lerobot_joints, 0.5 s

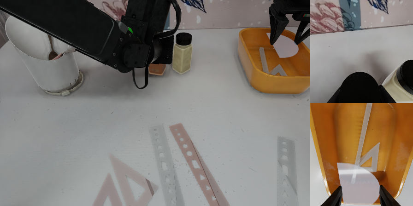R joints 2 132 130 -84 0 5, 460 -290 112, 5 1 -100, -6 -100 -1, 55. L joints -38 120 72 19 -24 -14, 486 22 85, 88 -16 -45, -17 -98 0, 46. Camera 8 18 360, 70 2 -71, 0 -100 -3
{"right_j1.pos": 1.9, "right_j2.pos": 132.2, "right_j3.pos": 130.2, "right_j4.pos": -84.2, "right_j5.pos": 0.3, "right_j6.pos": 5.0, "right_grip.pos": 62, "left_j1.pos": -37.7, "left_j2.pos": 120.3, "left_j3.pos": 71.6, "left_j4.pos": 19.4, "left_j5.pos": -24.1, "left_j6.pos": -13.6, "left_grip.pos": 51}

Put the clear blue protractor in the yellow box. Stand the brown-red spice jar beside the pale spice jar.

{"right_j1.pos": 1.9, "right_j2.pos": 132.2, "right_j3.pos": 130.2, "right_j4.pos": -84.2, "right_j5.pos": 0.3, "right_j6.pos": 5.0, "right_grip.pos": 16, "left_j1.pos": -37.8, "left_j2.pos": 121.1, "left_j3.pos": 71.2, "left_j4.pos": 22.6, "left_j5.pos": -24.6, "left_j6.pos": -13.4, "left_grip.pos": 0}
